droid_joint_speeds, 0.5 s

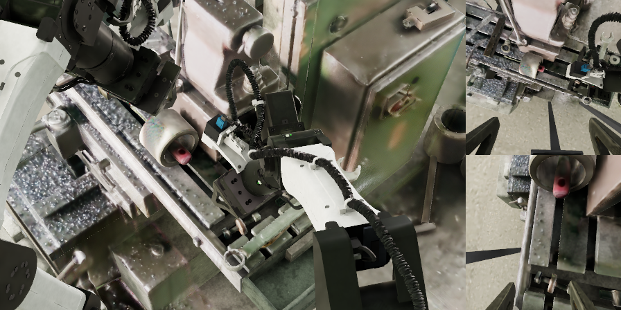R joints 42 124 96 -38 -25 -28, 324 163 80, -1 56 -83, 97 -20 -15, 56. L joints 12 78 99 -84 5 11, 278 273 319, 46 0 -89, 0 -100 0, 94. Camera -111 -102 891, 50 30 -81, 51 -86 0

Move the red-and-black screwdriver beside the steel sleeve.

[0.29, 0.25, -0.01, 0.78, 0.58, 0.12, 0.53, 0.00, 0.00, 0.00, 0.00, 0.00, 0.00, 0.00]
